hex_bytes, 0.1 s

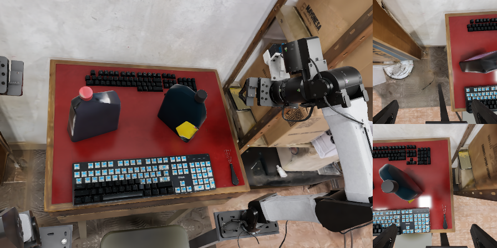R 358 537 441, -8 87 48, 99 1 13, 95. L -247 543 359, -8 89 45, 99 2 14, 95. Camera 1325, 25 83 50, 96 -29 0

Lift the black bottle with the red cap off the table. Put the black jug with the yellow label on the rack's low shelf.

7F07DA83982F84F78600080182281C7AC82686A000
